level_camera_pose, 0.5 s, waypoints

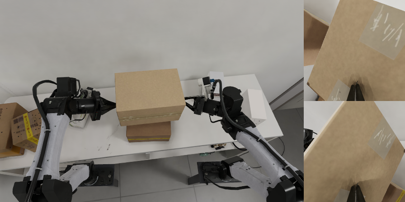R 140 660 351, -90 22 39, 42 72 56, 0. L -141 651 320, 83 48 29, 29 -81 51, 0. Camera 920, 1 89 46, 100 -2 0
R535665338410522539542572556000 L465663330583548529529419551000

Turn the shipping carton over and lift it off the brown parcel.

R533665339405518527532535588000 L470662332587542525542410505000
